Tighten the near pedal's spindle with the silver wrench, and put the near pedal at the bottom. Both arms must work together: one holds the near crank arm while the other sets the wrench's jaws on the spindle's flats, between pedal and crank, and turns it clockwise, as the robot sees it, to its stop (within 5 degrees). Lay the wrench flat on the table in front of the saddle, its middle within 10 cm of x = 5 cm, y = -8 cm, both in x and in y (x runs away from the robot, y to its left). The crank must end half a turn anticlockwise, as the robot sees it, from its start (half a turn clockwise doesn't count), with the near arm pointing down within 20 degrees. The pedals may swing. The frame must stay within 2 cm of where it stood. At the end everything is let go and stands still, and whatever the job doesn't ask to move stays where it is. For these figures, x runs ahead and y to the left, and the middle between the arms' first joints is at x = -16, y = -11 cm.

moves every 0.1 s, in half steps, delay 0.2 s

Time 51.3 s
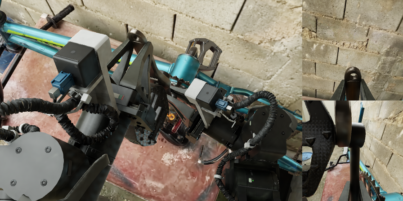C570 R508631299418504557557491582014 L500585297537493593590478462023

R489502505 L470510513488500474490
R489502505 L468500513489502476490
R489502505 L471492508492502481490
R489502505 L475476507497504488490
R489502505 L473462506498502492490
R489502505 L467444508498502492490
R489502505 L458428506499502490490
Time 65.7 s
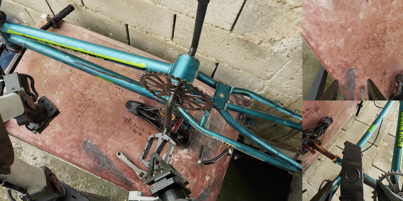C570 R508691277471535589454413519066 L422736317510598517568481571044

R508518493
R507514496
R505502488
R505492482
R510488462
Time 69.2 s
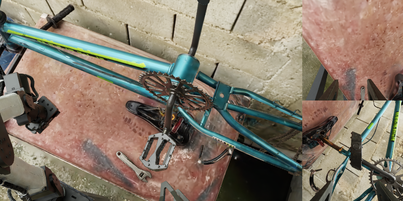C570 R514686259473535590454414520066 L422736317510598516568481571044

done
